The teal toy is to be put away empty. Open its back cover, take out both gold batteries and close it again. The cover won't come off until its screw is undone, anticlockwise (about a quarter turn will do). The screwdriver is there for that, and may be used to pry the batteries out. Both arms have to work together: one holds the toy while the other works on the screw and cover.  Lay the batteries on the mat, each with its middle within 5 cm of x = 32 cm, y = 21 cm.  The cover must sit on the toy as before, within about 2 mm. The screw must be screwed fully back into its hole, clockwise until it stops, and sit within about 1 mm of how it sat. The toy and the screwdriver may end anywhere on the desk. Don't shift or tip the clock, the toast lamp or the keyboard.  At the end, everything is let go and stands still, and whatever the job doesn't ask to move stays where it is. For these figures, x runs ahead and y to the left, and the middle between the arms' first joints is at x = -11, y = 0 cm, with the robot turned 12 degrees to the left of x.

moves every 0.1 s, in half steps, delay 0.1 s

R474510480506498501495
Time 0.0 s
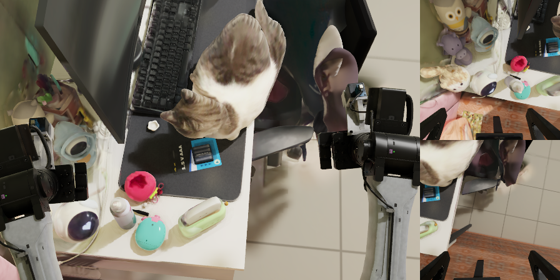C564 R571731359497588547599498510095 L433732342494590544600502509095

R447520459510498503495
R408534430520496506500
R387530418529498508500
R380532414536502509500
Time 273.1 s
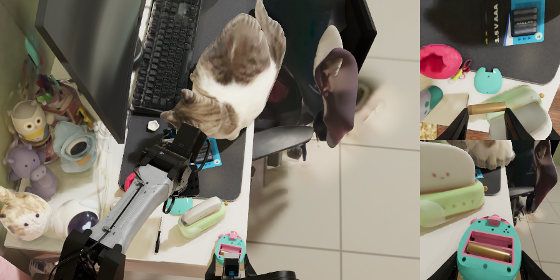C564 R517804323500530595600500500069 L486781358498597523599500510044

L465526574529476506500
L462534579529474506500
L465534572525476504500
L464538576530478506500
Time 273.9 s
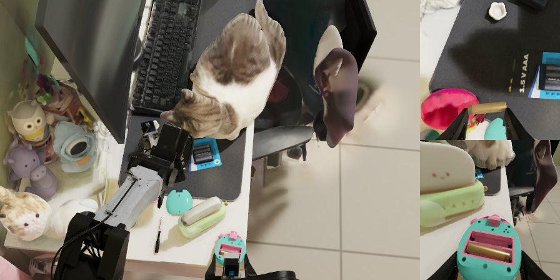C564 R517804323500530595600500500069 L474792373487590542596501528044

L475522570530494506500
L482526567516502504500
L491522563506510501500
L495522563500514500500
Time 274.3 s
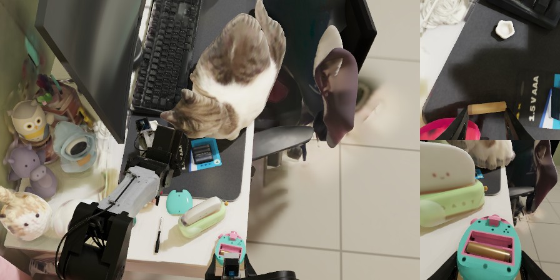C564 R517804323500530595600500500069 L470798380484586548595500530044

L502518557497516496500
L506518546496516495500
L506516537496516495500
L507510530496514498500
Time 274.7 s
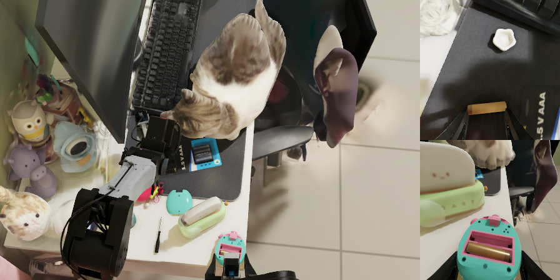C564 R517804323500530595600500500069 L469802386488588546597500525044

L507510526498510499500
L507512526501506498500
L505514525
L503512524
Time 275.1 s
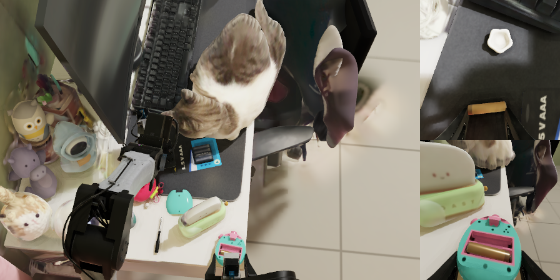C564 R517804323500530595600500500069 L469803387491589544598499521044

L502510526
L504510522
L503510520
L503510520
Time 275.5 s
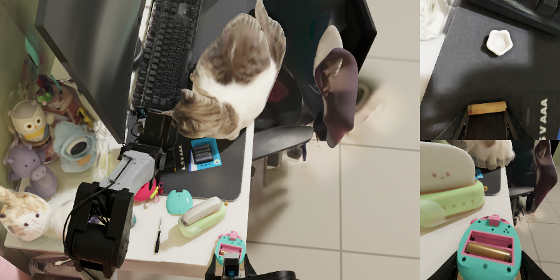C564 R517804323500530595600500500069 L469804388492589545598499521044

L503510517
L503510517
L503510517
L503510513
L500510504
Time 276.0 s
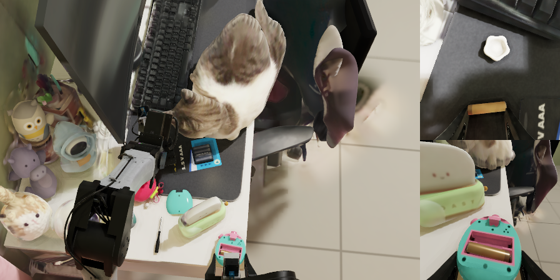C564 R517804323500530595600500500069 L470804390492588547598498521044

L498508499
L498508495
L498508495
L497508492
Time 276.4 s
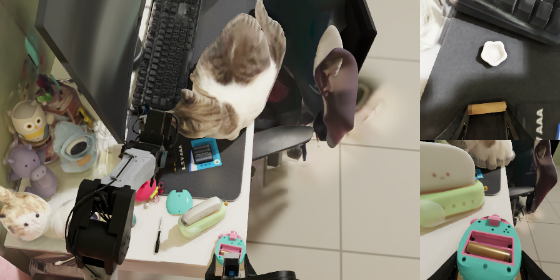C564 R517804323500530595600500500069 L470804391492588548598498520044

L497508492
L497508492
L497508492
L497508492
L497508492
L498504495496500503514
L499502497496500503510
L501494498499500502505
L499490497
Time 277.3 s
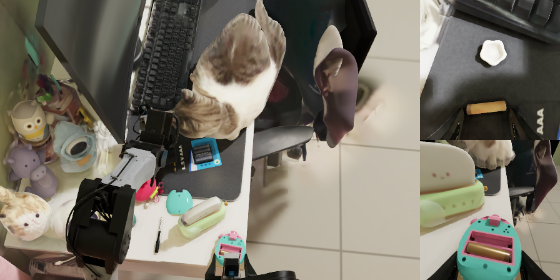C564 R517804323500530595600500500069 L470804391492588547598498520055

L500482491
L501474485
L500456464508488502500
L501438445517478506500
L511422429512478504500
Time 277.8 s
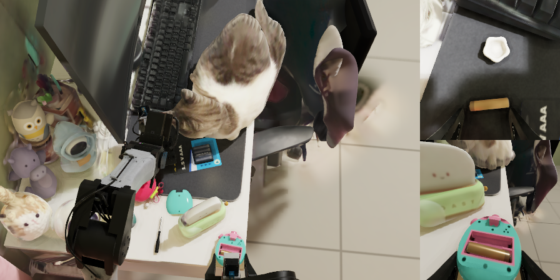C564 R517804323500530595600500500069 L469804388490588546598500521054

L531406435508482497500
L545402447500492491500
L546406445492498489500
L540418457491502491500
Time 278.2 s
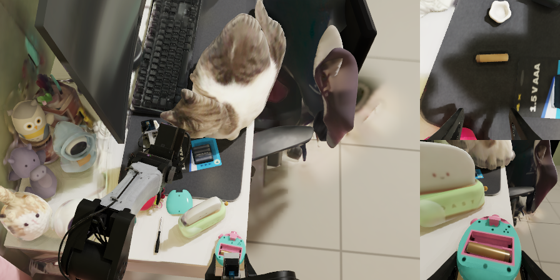C564 R517804323500530595600500500069 L473798375486591540597504524054

L546416458492510489500
L550412454490518488500
L546418463497516489500
L550412463497520489500
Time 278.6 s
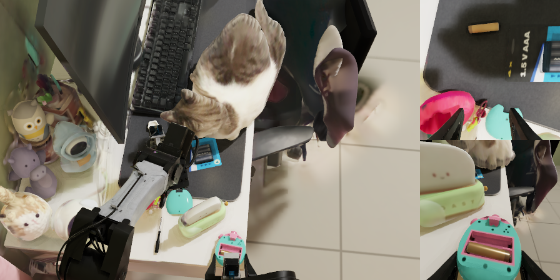C564 R517804323500530595600500500069 L478793366489595529598505519054

L552412455493524487500
L548420464497522489500
L552420459497520487500
L559422451495518488500
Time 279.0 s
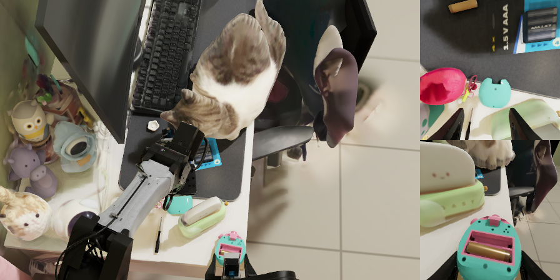C564 R517804323500530595600500500069 L484787359494598520600505508054

L556426457497516489500
L563430456497510487500
L566438450497502489500
L570442446497498489500
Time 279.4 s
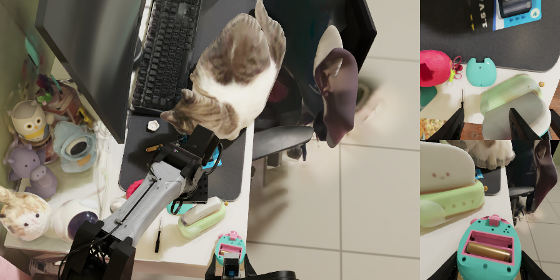C564 R517804323500530595600500500069 L492783352497599512600503498054

L576448444494496490500
L573458441490494493500
L565464448490492493500
L557486450482498495500
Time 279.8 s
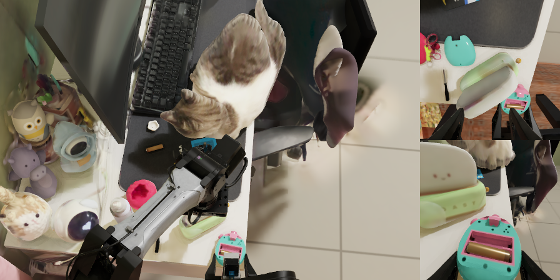C564 R517804323500530595600500500069 L503779343498600506600502495054

L550502454477504497500
L550516454472512497500
L553524453469518495500
L550524451471518496500
